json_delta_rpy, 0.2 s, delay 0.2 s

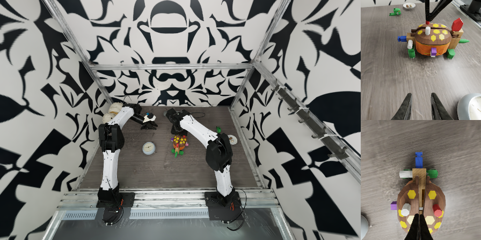R 365 -66 131, 25 -6 -97, -24 -97 0, 0. L 428 118 119, -20 -83 -52, -97 22 1, 24. Camera -54 -57 801, 63 -1 -78, -1 -100 1

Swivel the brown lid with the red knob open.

{"right": {"position": {"x": 0.4, "y": -1.6, "z": -12.7}, "rotation": {"roll": -0.1, "pitch": 0.2, "yaw": 0.1}, "grip": 0.01}}
